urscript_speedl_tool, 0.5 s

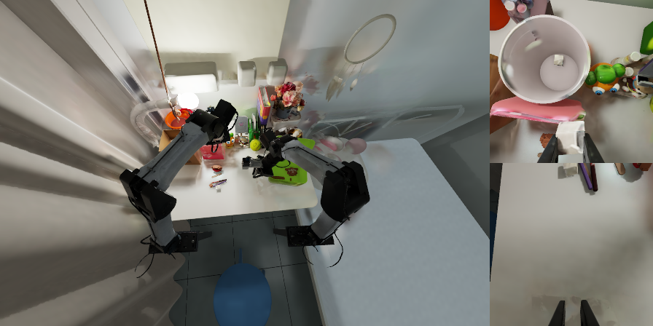R 60 647 231, -49 84 -25, -12 22 97, 15. L -117 543 374, -13 88 45, 97 3 24, 22. Camera 730, 2 91 42, 100 -2 0

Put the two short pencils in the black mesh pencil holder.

speedl(in_tool([0.055, 0.019, 0.081, 0.08, 0.13, -0.01]), a=5) # right
rq_move(217) # right
speedl(in_tool([0.089, -0.028, 0.063, 0.01, 0.05, 0.05]), a=5) # left
rq_move(255) # left
